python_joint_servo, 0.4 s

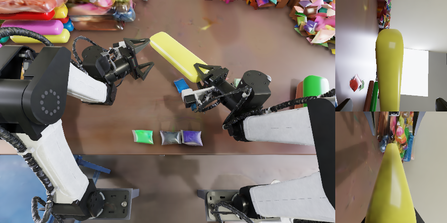R joints 4 97 24 65 -34 -94, 385 -91 153, 78 62 -11, 9 6 99, 33. L joints -2 122 50 70 51 -95, 471 71 141, 61 -79 -2, 9 5 99, 93. Camera 55 -1 549, 42 1 -91, 1 -100 0
right.servo_j([0.075, 1.685, 0.423, 1.137, -0.589, -1.632])
right.gripper.move(0.033)
left.servo_j([-0.035, 2.125, 0.881, 1.220, 0.883, -1.657])
left.gripper.move(0.093)

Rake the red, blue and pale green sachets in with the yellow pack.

right.gripper.move(0.000)
left.servo_j([-0.135, 2.208, 1.028, 1.159, 0.777, -1.659])
left.gripper.move(0.094)
